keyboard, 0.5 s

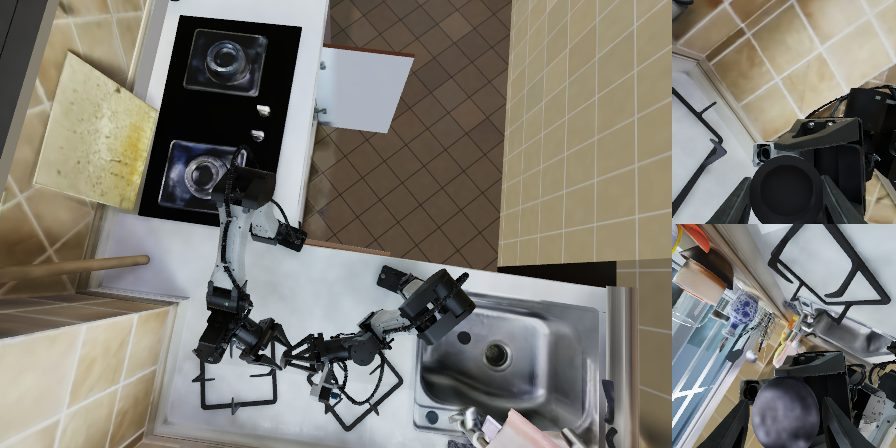R -131 848 -199, 70 40 -59, 35 53 77, 52. L -115 849 -204, -98 -11 -13, 2 -83 55, 47. Camera 1070, 0 99 15, 100 0 0

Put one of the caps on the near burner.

R> x50 L> x43
